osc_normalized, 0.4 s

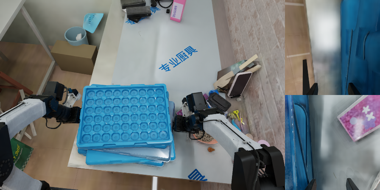R 327 -188 35, 14 28 -95, 4 -96 -28, 42. L 325 255 32, 15 -38 -91, -4 -93 38, 43. Camera 48 -32 826, 48 2 -88, 9 -100 2

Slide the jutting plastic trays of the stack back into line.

[0.000, -0.002, -0.001, 0.000, 0.000, 0.000, 0.09, 0.000, -0.004, -0.001, 0.000, 0.000, 0.000, 0.09]
